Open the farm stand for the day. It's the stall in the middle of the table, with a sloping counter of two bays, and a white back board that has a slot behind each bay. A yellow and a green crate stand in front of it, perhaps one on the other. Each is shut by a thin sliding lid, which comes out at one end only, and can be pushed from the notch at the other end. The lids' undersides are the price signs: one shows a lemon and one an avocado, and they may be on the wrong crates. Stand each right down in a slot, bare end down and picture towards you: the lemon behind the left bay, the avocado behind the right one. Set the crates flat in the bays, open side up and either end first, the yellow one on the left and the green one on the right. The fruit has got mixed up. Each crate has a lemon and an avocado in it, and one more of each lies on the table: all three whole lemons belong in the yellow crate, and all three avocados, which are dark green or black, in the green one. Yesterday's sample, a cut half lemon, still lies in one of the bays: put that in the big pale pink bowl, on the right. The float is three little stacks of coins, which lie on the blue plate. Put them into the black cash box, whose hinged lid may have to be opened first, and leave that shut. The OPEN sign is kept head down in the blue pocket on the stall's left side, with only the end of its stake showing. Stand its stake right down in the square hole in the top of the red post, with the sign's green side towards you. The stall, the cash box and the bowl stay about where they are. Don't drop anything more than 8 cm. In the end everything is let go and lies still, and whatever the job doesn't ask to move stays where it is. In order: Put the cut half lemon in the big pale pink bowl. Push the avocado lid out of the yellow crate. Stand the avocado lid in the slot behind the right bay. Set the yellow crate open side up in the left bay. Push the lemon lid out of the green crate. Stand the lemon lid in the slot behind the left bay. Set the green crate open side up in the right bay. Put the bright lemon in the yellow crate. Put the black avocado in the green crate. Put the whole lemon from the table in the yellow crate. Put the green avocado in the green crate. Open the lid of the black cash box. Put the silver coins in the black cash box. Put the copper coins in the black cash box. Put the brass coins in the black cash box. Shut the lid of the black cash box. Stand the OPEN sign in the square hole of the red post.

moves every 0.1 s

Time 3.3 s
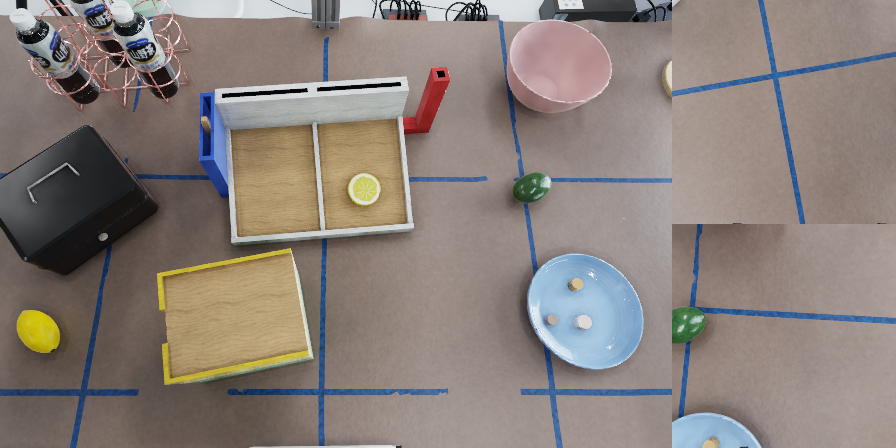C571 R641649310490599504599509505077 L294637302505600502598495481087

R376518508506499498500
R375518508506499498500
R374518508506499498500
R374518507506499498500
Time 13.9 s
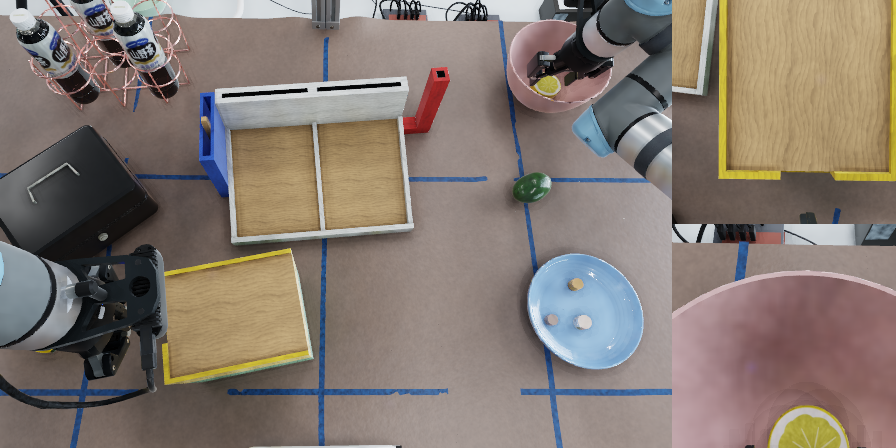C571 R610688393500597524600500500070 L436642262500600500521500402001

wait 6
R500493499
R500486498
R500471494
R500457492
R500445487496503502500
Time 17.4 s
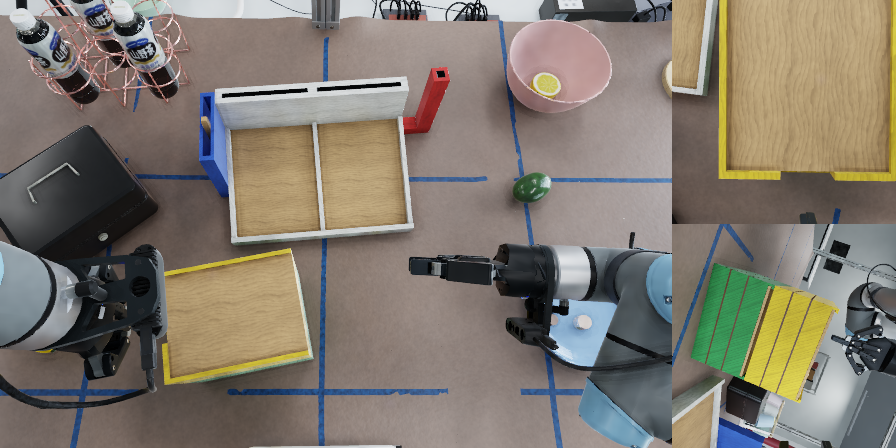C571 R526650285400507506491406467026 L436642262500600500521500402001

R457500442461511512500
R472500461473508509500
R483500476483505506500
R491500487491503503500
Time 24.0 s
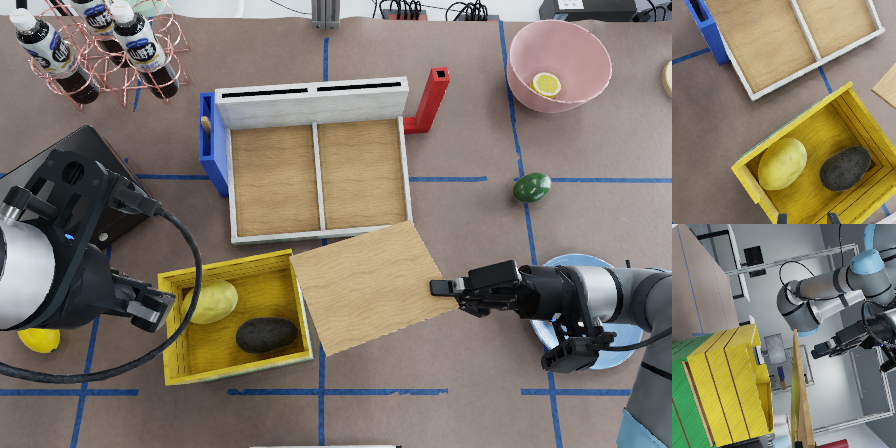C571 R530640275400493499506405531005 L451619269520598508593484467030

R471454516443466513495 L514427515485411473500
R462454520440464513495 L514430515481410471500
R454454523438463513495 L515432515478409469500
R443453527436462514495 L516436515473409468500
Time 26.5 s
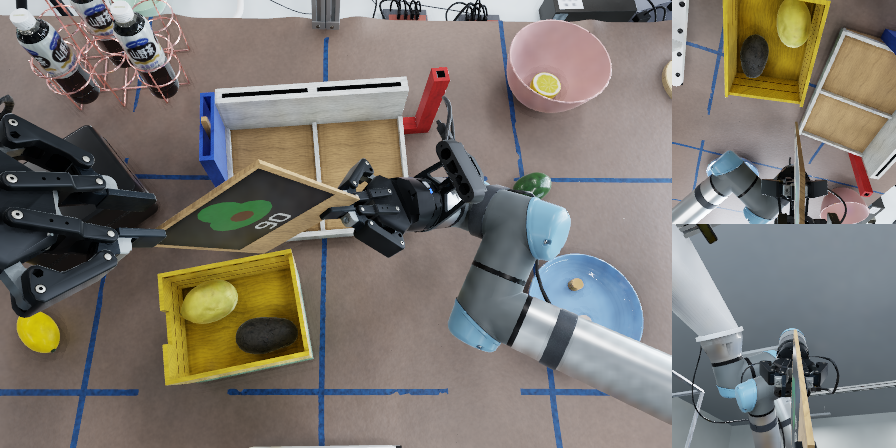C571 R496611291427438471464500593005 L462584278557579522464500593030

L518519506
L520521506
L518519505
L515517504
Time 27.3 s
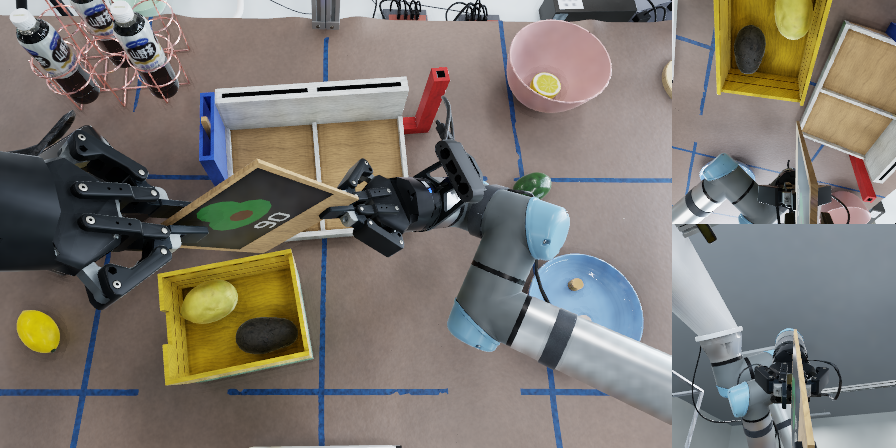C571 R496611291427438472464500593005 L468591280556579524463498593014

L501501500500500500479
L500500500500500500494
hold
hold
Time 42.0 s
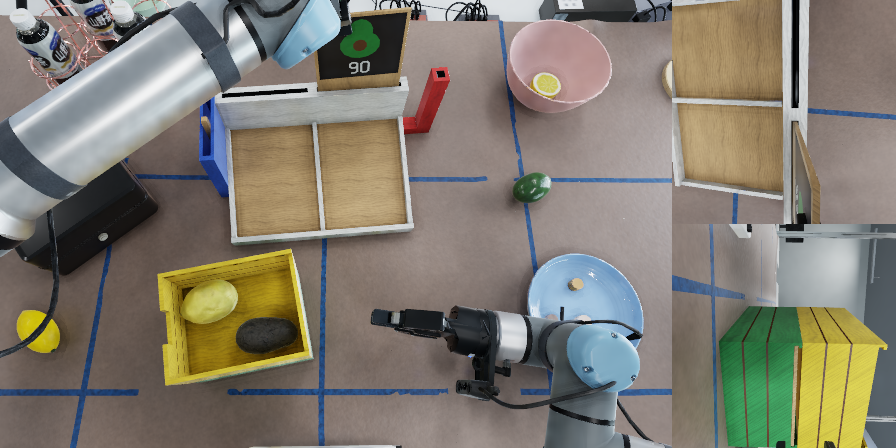C571 R515674270401500514500400500030 L503626367518598502491499600005

L502513499
L502513499
L503514499500500502496
L503513499
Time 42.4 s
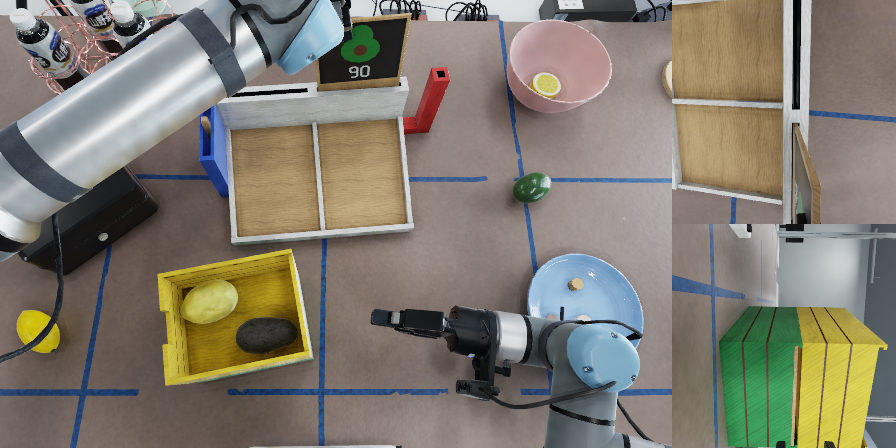C571 R515674270401500514500400500030 L503629367517599502491499600005

L503512499
L502509499
L501506499
L501504499
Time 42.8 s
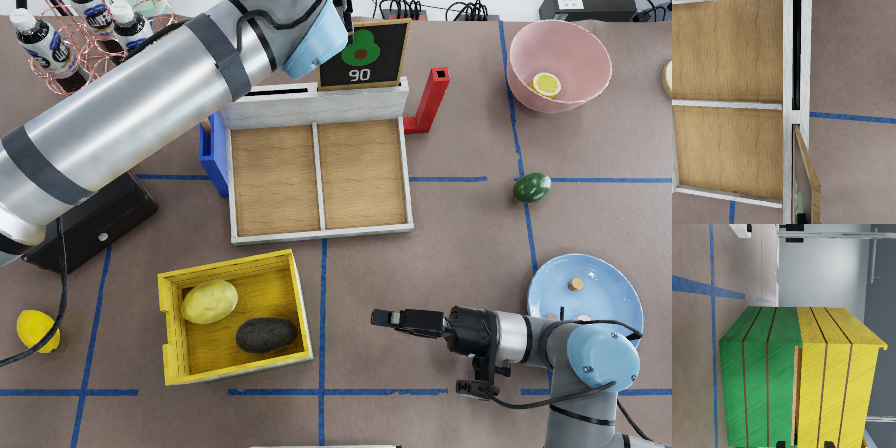C571 R515674270401500514500400500030 L503631367516599502491499600005

L501503499
L501503499
L501503499
L501503499
L501503499
L501502499
hold
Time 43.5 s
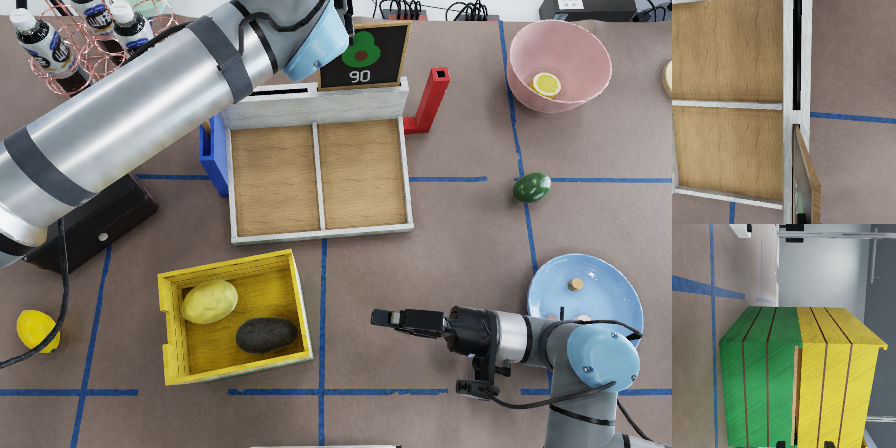C571 R515674270401500514500400500030 L504632367516599502491499600005

hold
hold
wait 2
L499499500500500500524
L499499500500500500524
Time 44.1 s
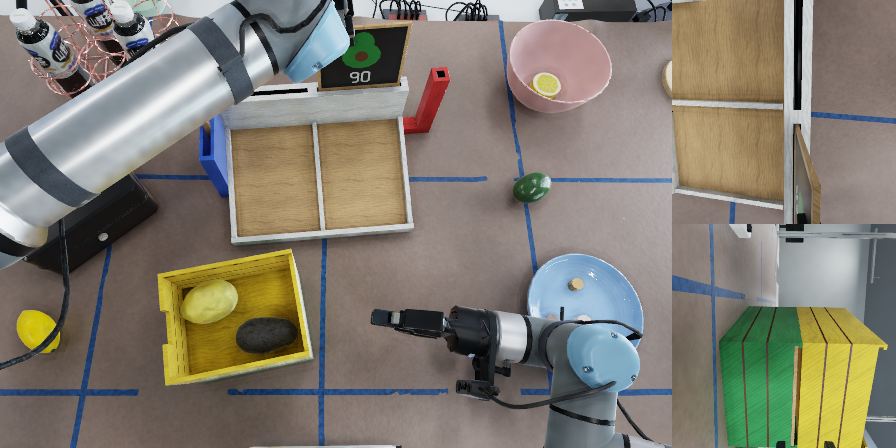C571 R515674270401500514500400500030 L504632367516599502491499600005

L498493500500500500524
L497487500500500500524
L494478498500503500516
L491469496501505500500
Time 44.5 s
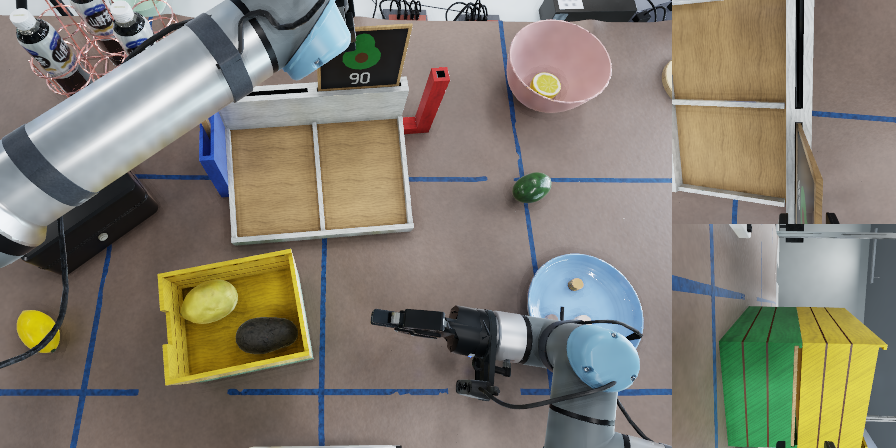C571 R515674270401500514500400500030 L504629366516599502492499600029

L484470484503517502507
L477474472505528503507
L466488452508546504507
L458499437510561506507
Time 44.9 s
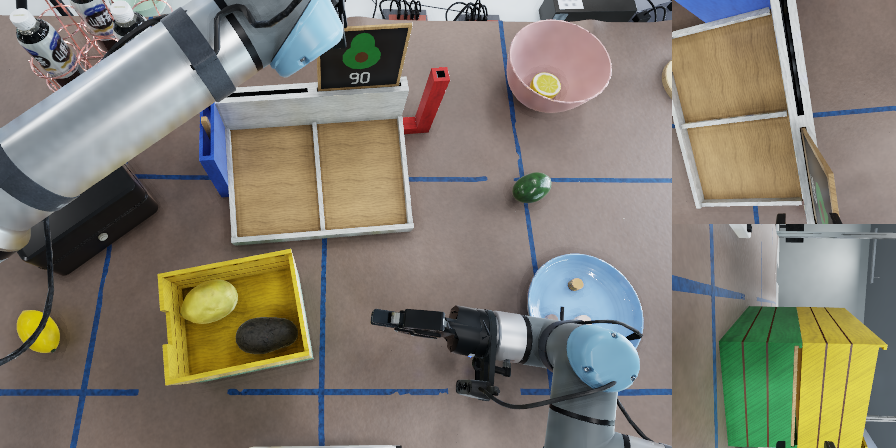C571 R515674270401500514500400500030 L501623362515599502507496600032

L452510422511574507500
L449517412511583508500
L447520407510588508500
L446522405509591508500
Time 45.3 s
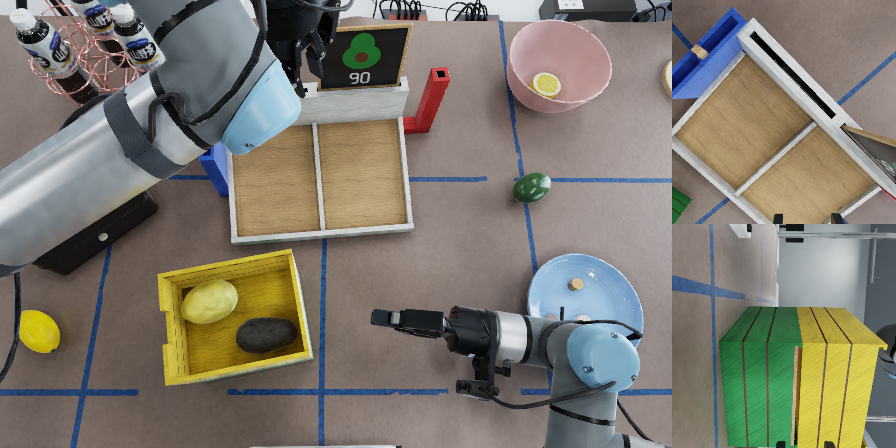C571 R515674270401500514500400500030 L490625343511599504564490576036

L445523404508592508500
L445523403507594508500
L445523403506595508500
L445523403505596508500
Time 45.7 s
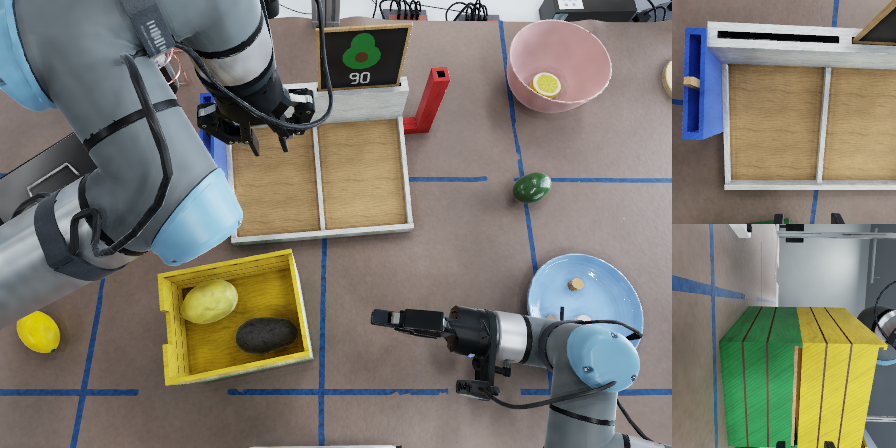C571 R515674270401500514500400500030 L477631318507600503600493502036

L445523403503597507500
L445523403502597507500
L447521408501593506500
L450520413500588506500
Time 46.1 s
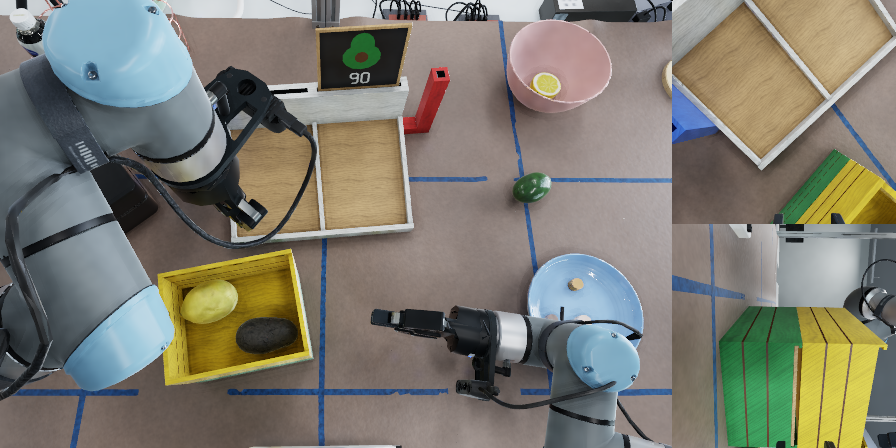C571 R515674270401500514500400500030 L465636296503600501573499432036

L458516427499574505500
L465512442499559504500
L476508462499540502500
L485505477499524501500
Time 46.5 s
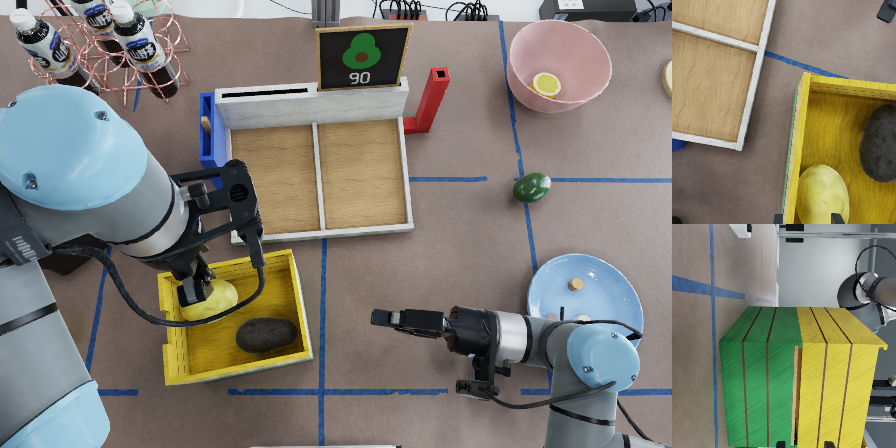C571 R515674270401500514500400500030 L457639281500600500528500404036

L491503488500513501500
L495502494500506501500
L496501497
L497501499
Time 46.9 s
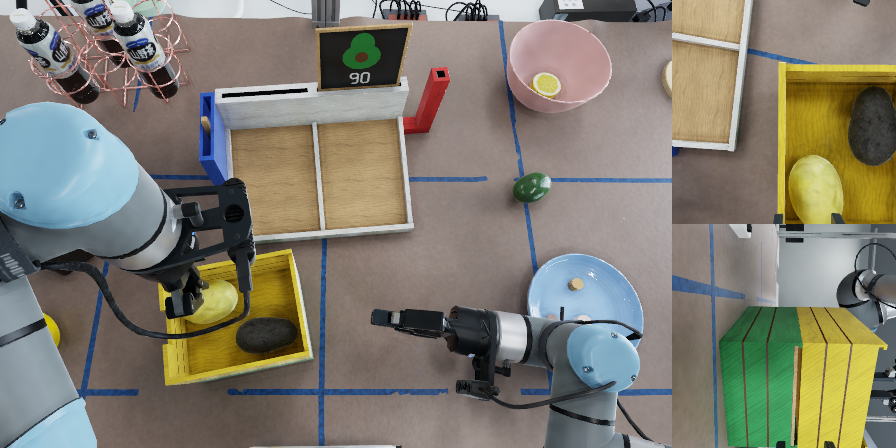C571 R515674270401500514500400500030 L456640279500600500521500402036

L497501500
L498501500
L498501500
L500503503
L502505505
L505511509
L508516513
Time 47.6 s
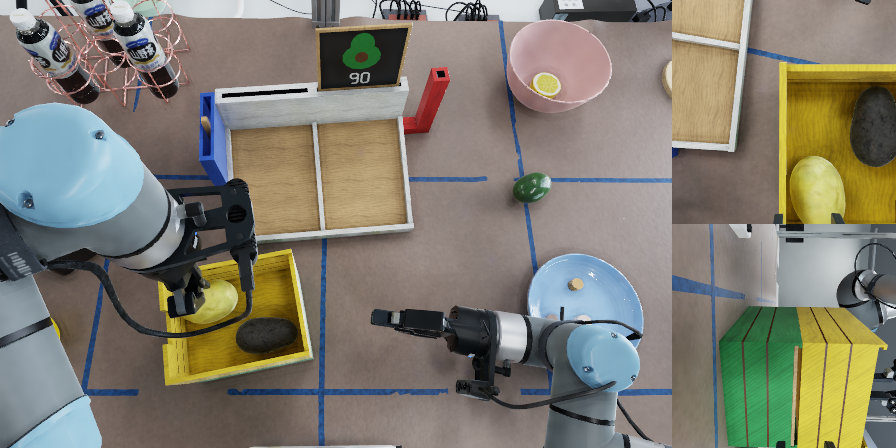C571 R515674270401500514500400500030 L456641280499600500520500402036

L509524514
L509530515
L507533512
L505534509
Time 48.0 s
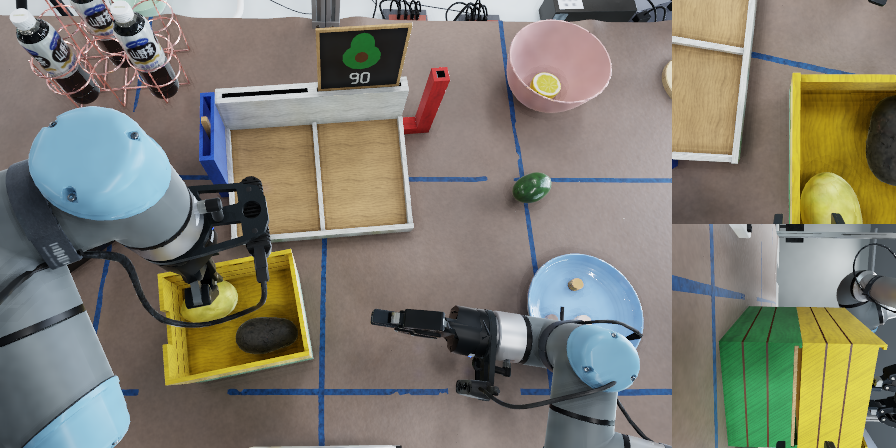C571 R515674270401500514500400500030 L459647283500600500520500402036

L502530506
L500526504
L499518502500500500465
L499512501500500500465
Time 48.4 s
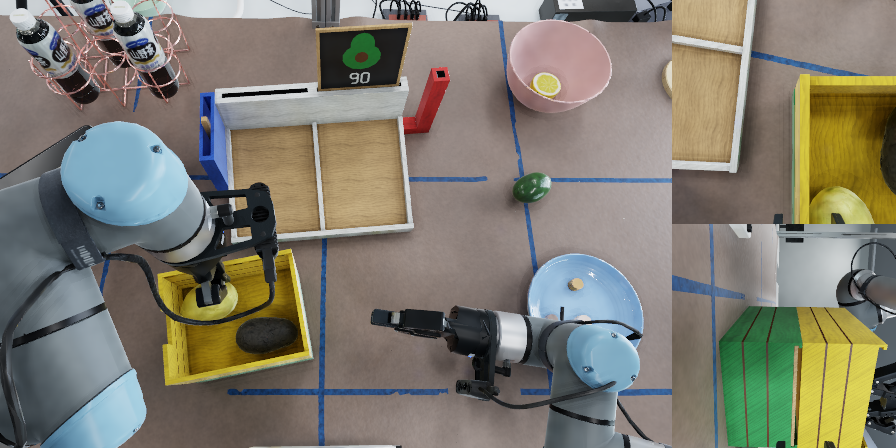C571 R515674270401500514500400500030 L459653284500600500520500402036

L498507501500500500465
L498504501
L498502501500500500474
L498502500500500500489
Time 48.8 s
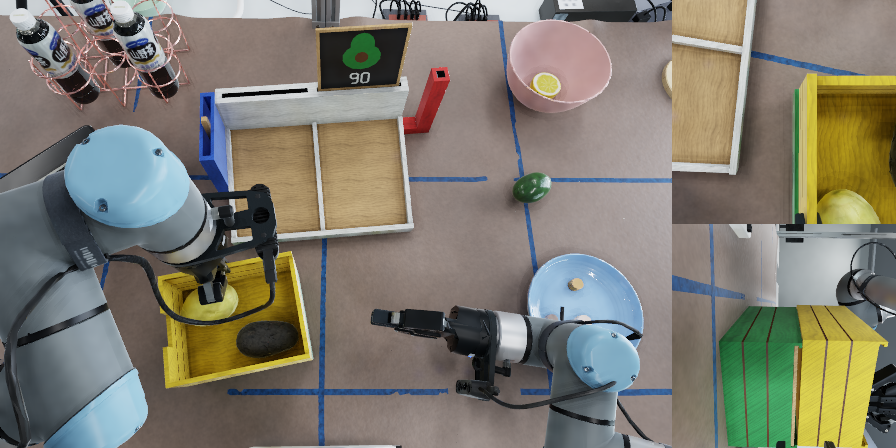C571 R515674270401500514500400500030 L459654284500600500520500402007

L498502500500500500493
L498502500500500500493
L498502500500500500493
L498502500
L498495500
L498489500
L498476502501493500493
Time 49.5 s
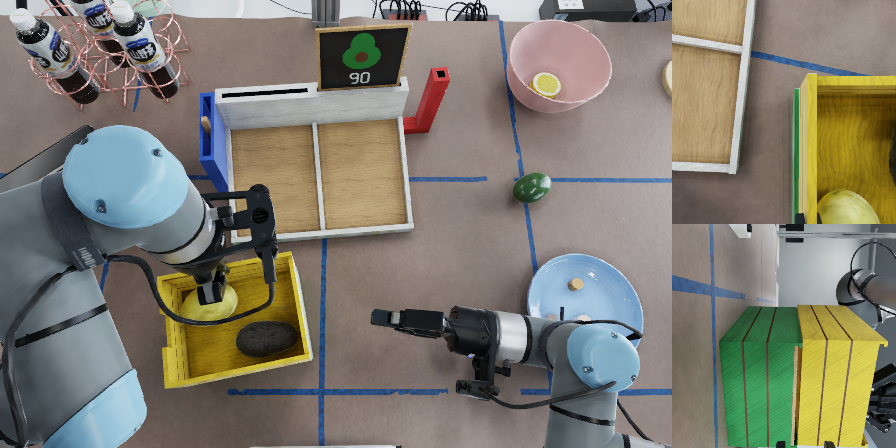C571 R515674270401500514500400500030 L459654284500600500520500402007

L498464505502486499493
L498456512504469497493
L497451518506455495493
L495455529509438493493
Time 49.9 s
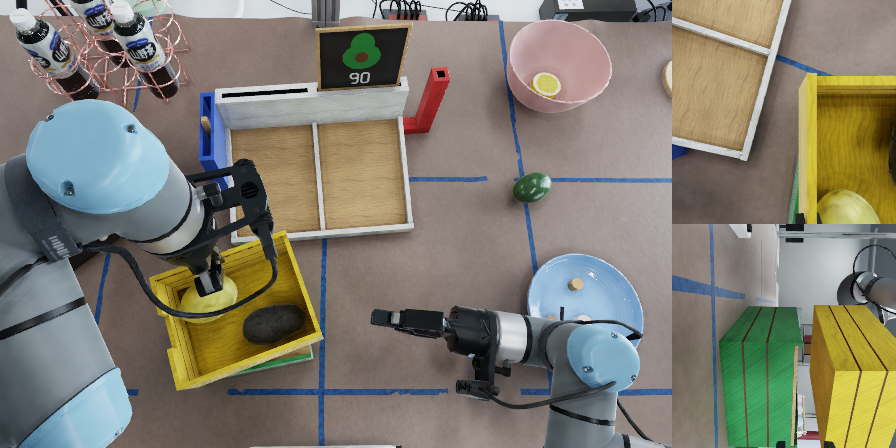C571 R515674270401500514500400500030 L459645285501600502535501406007

L494460537511426492493
L493470549512418491493
L492479557513414490493
L492491565512421490493
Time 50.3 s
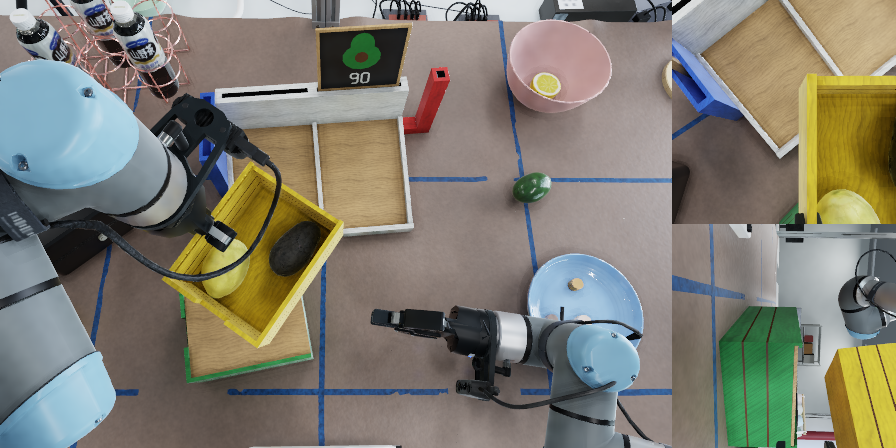C571 R515674270401500514500400500030 L458636296503599514588504452007

L492501571511429491493
L493514570509446493493
L493524567506461494493
L494534555504476496493
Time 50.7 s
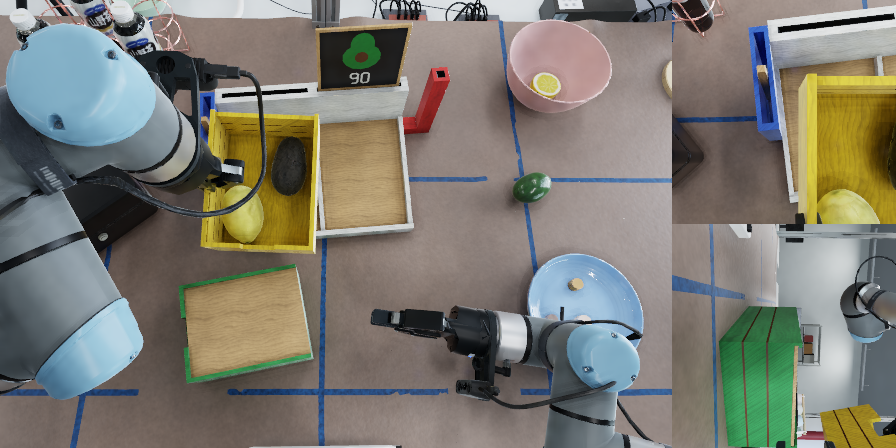C571 R515674270401500514500400500030 L456639312500598522600500500007

L495542544503486498493
L496547532502493499493
L497550525501497500493
L496550519
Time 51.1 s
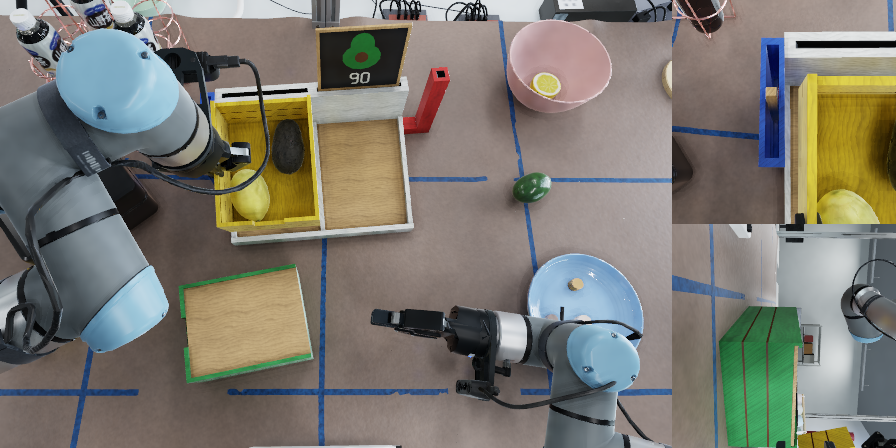C571 R515674270401500514500400500030 L456649321500597524600498508007

L497549514
L497541511
L497533508
L497523506
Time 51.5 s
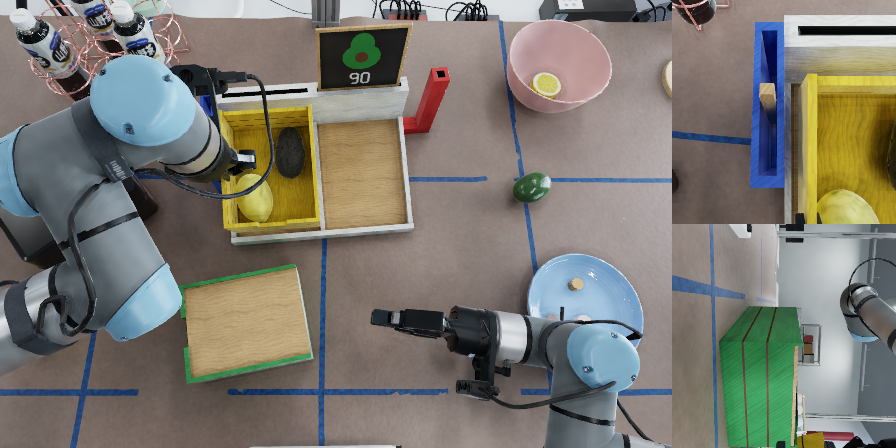C571 R515674270401500514500400500030 L456659324499597524600499508007

L497514504
L498508502
L498505501
L498503501
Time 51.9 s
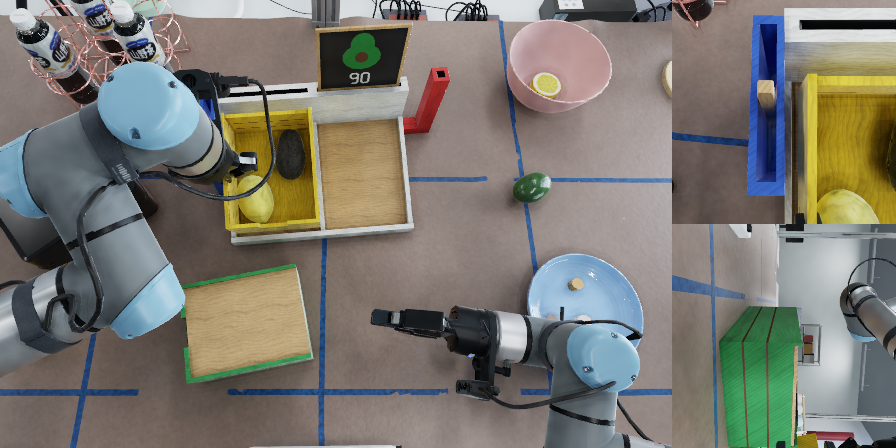C571 R515674270401500514500400500030 L456662324499597524600499508007

L498502501
L498501501
L498501501
L498501500
L498502500
L498502500
L499504501
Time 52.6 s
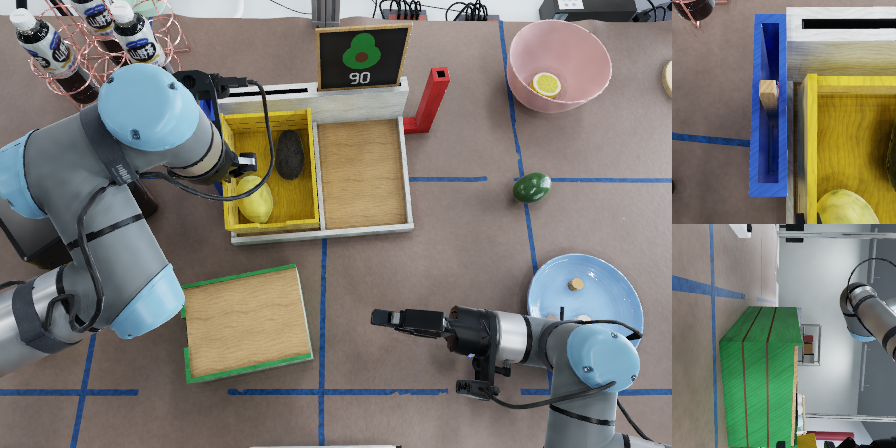C571 R515674270401500514500400500030 L455662324499597524600499508007

L499506501
L500508501
L500510501
L500511501
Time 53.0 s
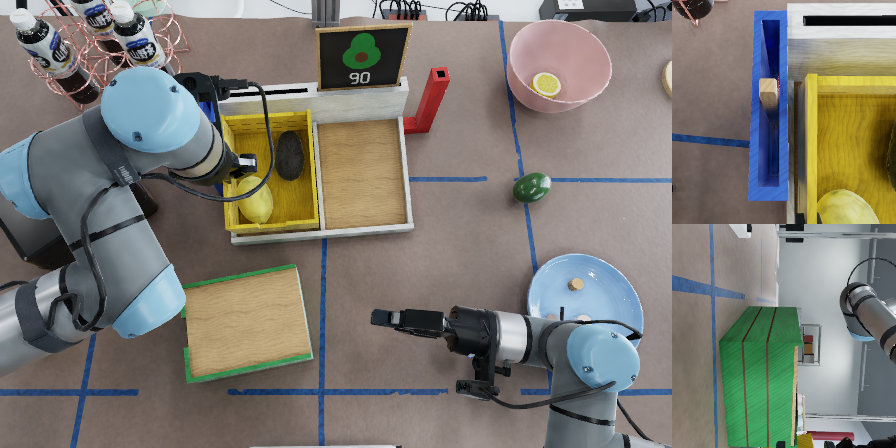C571 R515674270401500514500400500030 L455664325499597524600499508007

L500512502
L500513502
L500513502
L500511502
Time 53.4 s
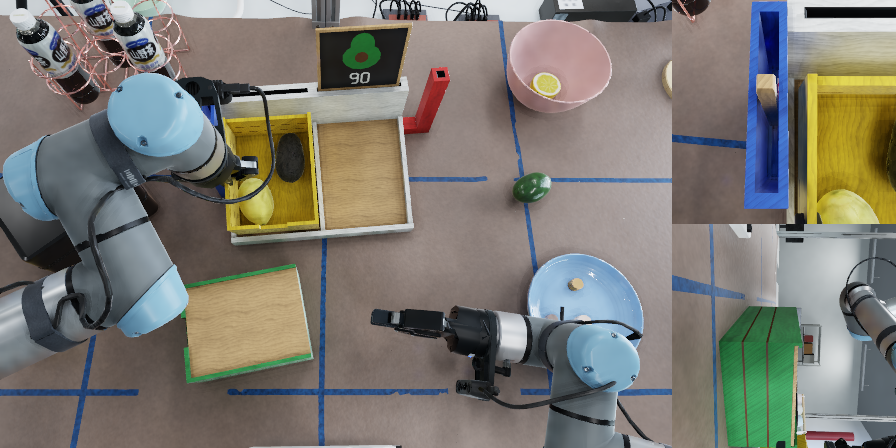C571 R515674270401500514500400500030 L455667325499597524600499508007

L500509502
L500506501
L500504500
L500502500
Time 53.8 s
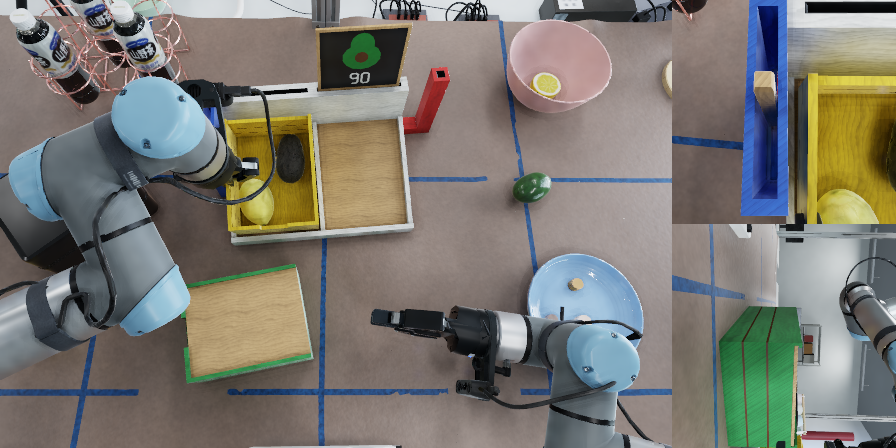C571 R515674270401500514500400500030 L455668326499597524600499508007

hold
L500500500
hold
L500499499
L499498499
L499498499
L499498499
L499496498
L500494498
L500491497
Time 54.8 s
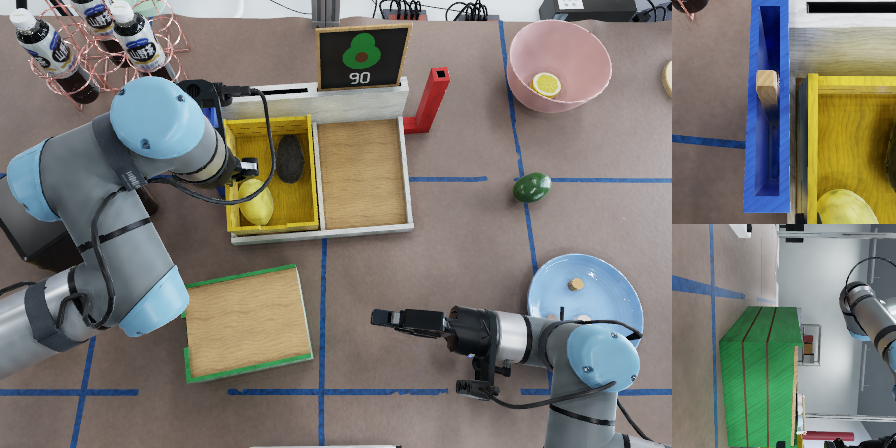C571 R515674270401500514500400500030 L455668325499597524600499509007

L501489497
L500489497
L500489498
L500491499
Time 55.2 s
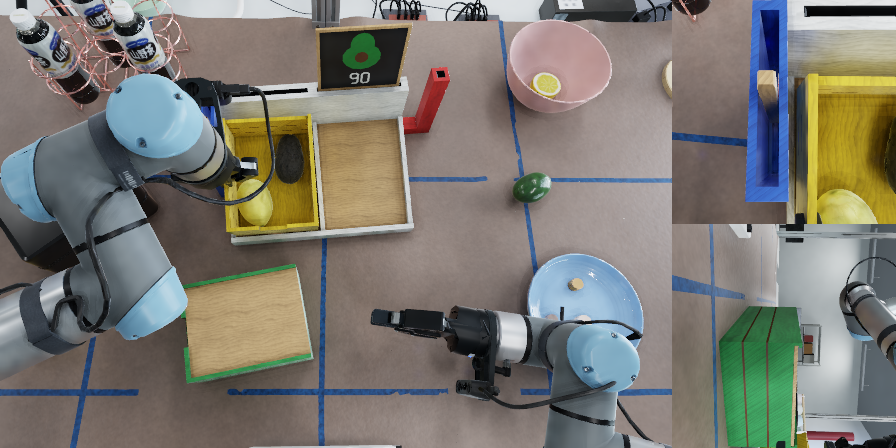C571 R515674270401500514500400500030 L455666324499597524600499508007

L500494500
L500496500
L500497501
L500498501
L500498501
L500498501
L500498501
L500498501
L501499502501499499493
L501502502
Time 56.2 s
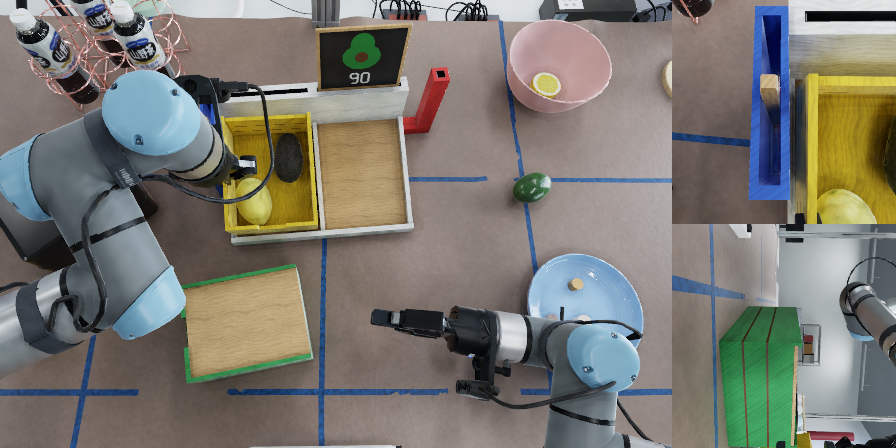C571 R515674270401500514500400500030 L455664324499597524600499508007

L501504502
L501507503
L500510503
L500512503
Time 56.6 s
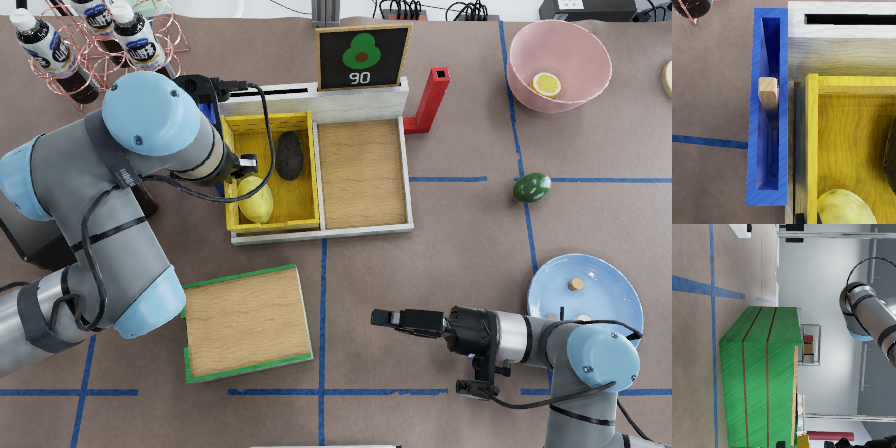C571 R515674270401500514500400500030 L455665325500597525600498509007

L500512503
L500511502
L500510501
L501507500
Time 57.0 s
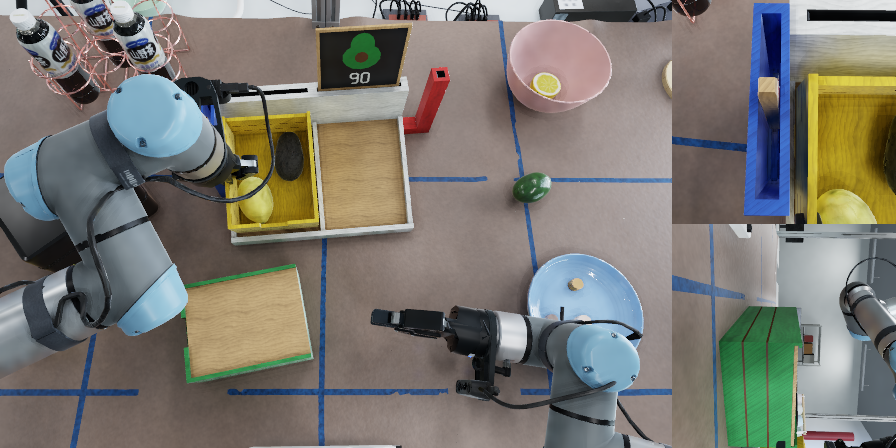C571 R515674270401500514500400500030 L455667326500597525600498509007

L501505500
L501504499
L501504499
L501503499
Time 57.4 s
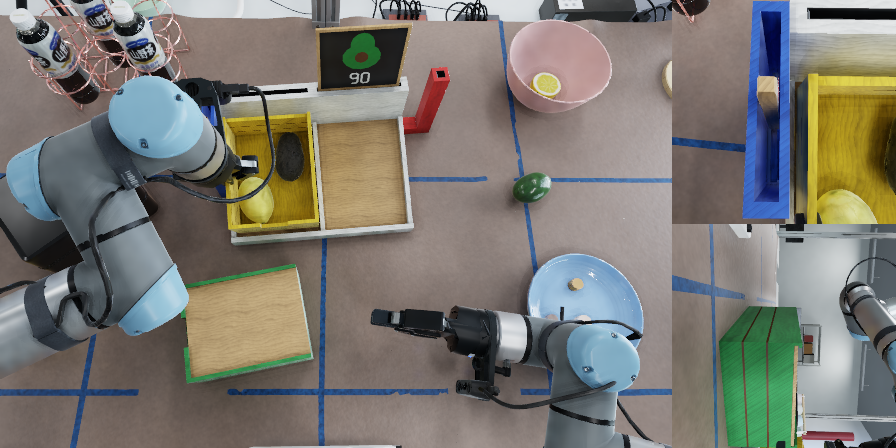C571 R515674270401500514500400500030 L455668326500597525600498509007

L501503499
L501502499
hold
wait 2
L500501499500500500514
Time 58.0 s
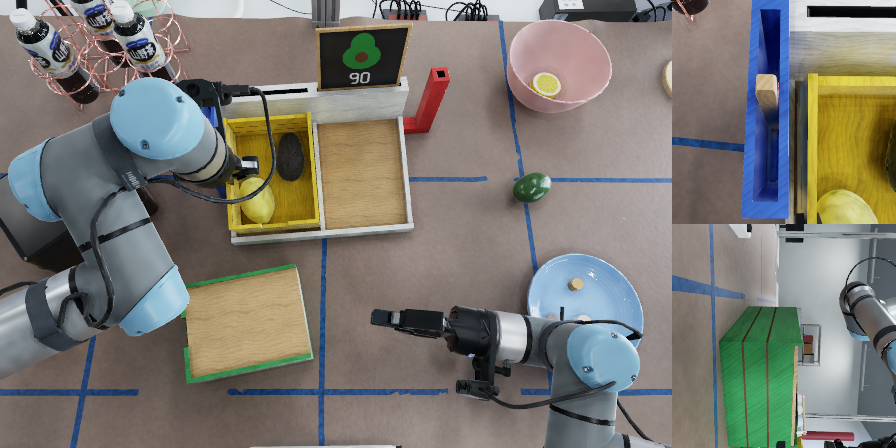C571 R515674270401500514500400500030 L455668326500597525600498509007

L500501499500500500514
L500495498500500500514
L500490496500500500514
L500479493500500500511
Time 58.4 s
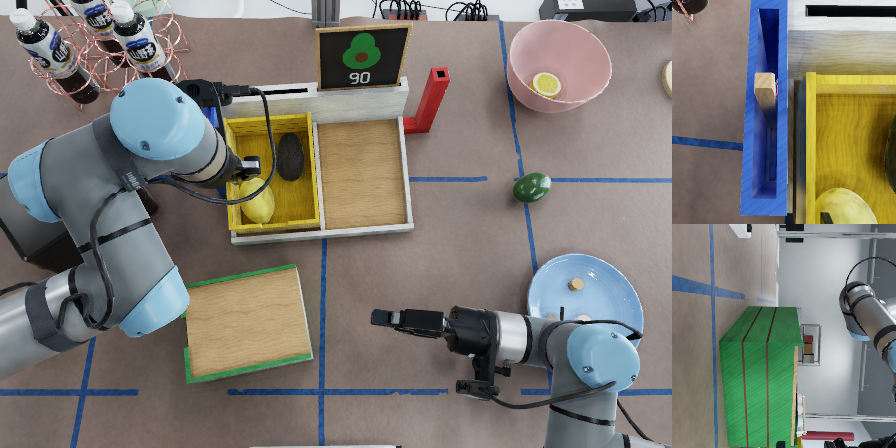C571 R515674270401500514500400500030 L456667326500597525600498509021

L499470490499501500500
L495468477498509501500
L490468466497517502500
L483478445495532504479
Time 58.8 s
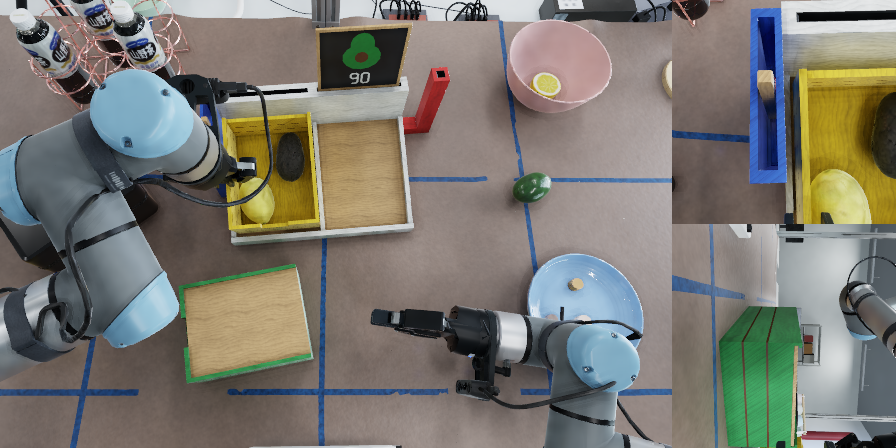C571 R515674270401500514500400500030 L455660321501597524600499503022

L477488428494545506479
L472499410492558508479
L467507398491567509490
L464512390490573509488
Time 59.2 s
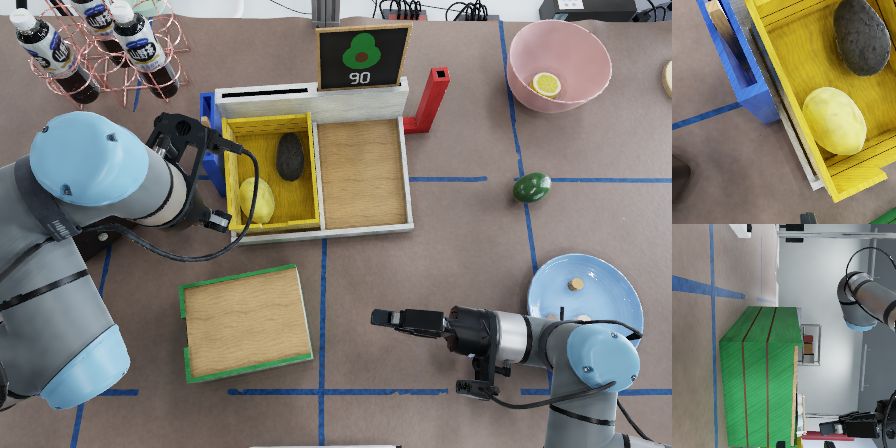C571 R515674270401500514500400500030 L449659301504599517592503460001

L463514386489577509500
L464513391489574509500
L466512398490570508500
L471509416492557507500
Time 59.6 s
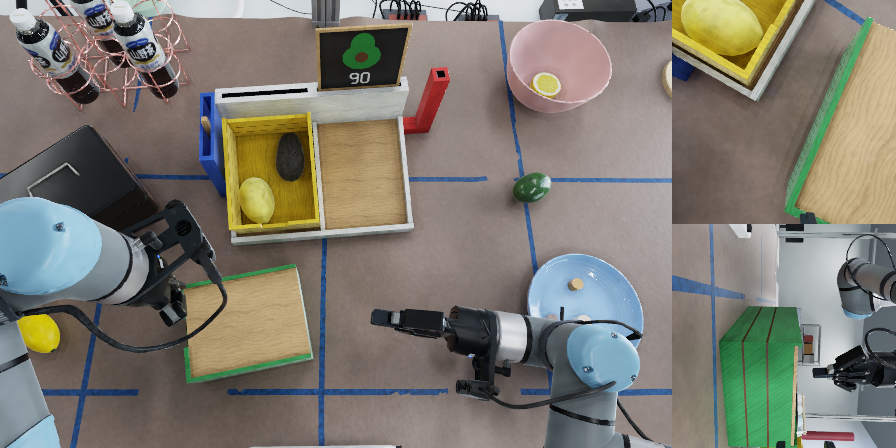C571 R515674270401500514500400500030 L441663275503600506551503414001

L476507433493546505500
L483504455496531503500
L489502473497519502500
L494501485499510501500
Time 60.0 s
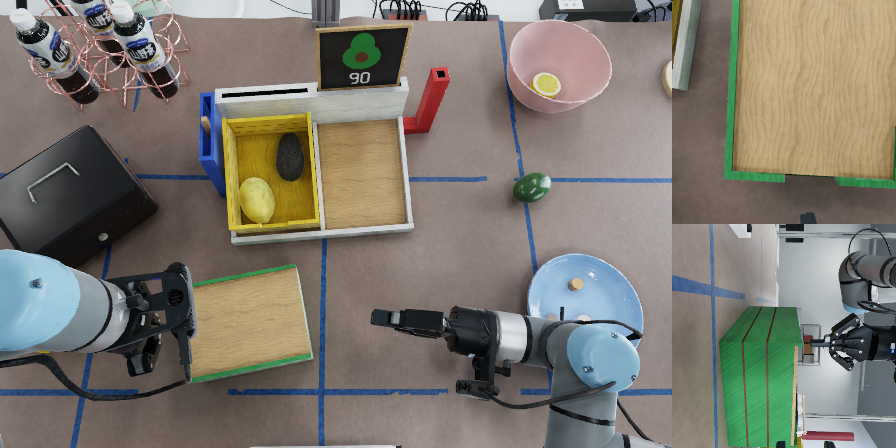C571 R515674270401500514500400500030 L436664263501600501523501403001

L497500493499505501500
L498500496
L498500498
hold
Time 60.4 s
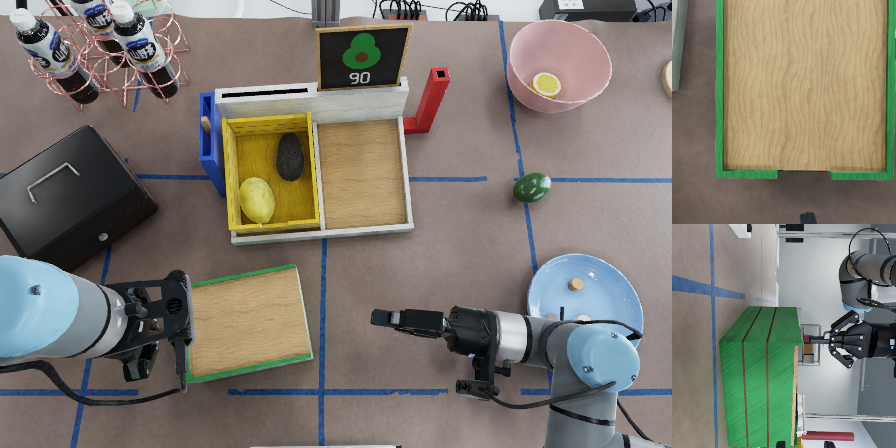C571 R515674270401500514500400500030 L436664262500600500520500402001

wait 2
R499501500 L500504500
R498501500 L500508500
R498501501501501500500 L501517500
R497501501 L502525500
R498501501 L504530501
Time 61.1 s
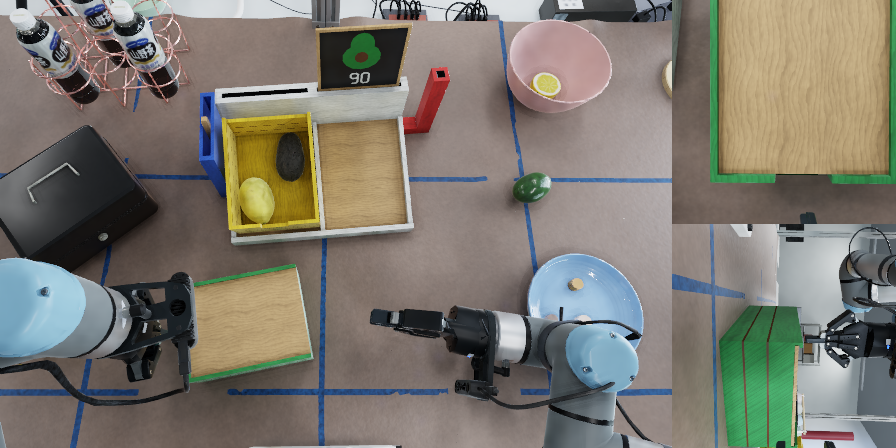C571 R514674270401500515500400500030 L436668261500600500520500402001

L506533502
L510529502
L514524503
L521516504
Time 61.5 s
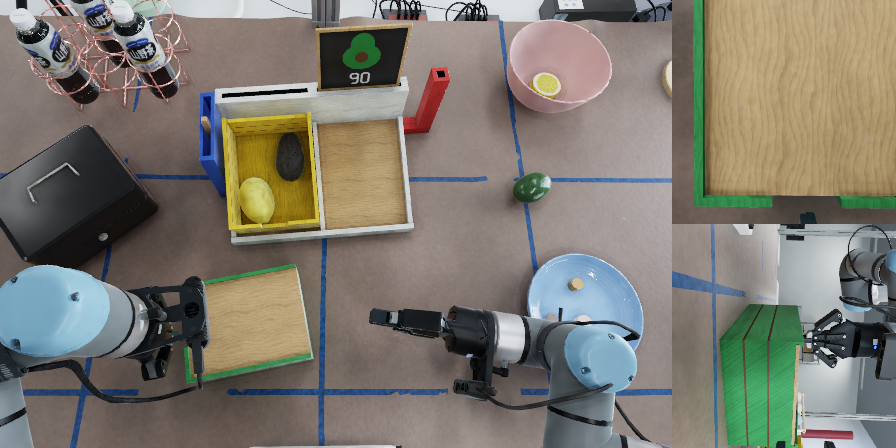C571 R514674270401500515500400500030 L438675262500600500520500402001

L526510506
L535505508500500499500
L541503509501500498500
L548502510501500495500
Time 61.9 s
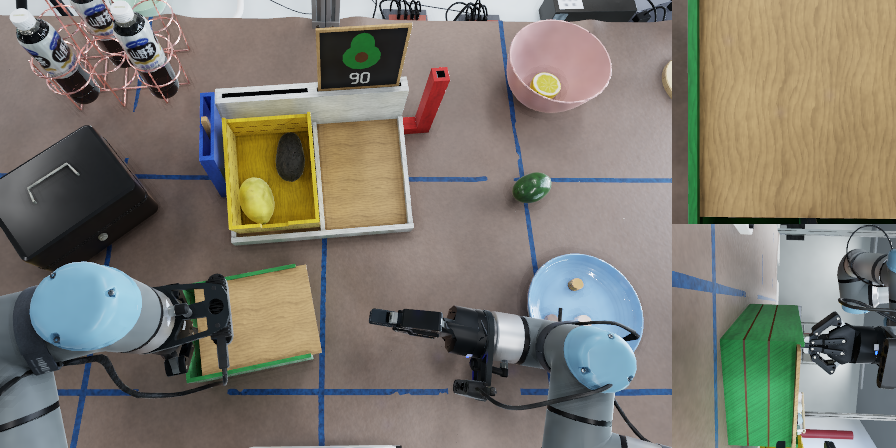C571 R514674270401500515500400500030 L444676263501600500520500402001

L553501511502500493500
L556501512502500490500
L558501512503500488500
L556501512503500487500
